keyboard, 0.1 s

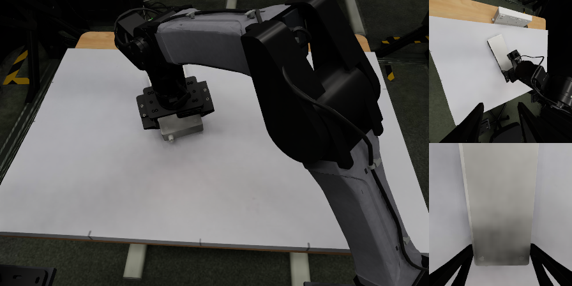R -93 518 427, -1 97 25, 97 -5 25, 91. L -268 273 426, 47 86 20, 88 -43 -19, 57. Camera 552, -3 82 57, 100 4 0

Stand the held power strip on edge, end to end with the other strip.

L> x1
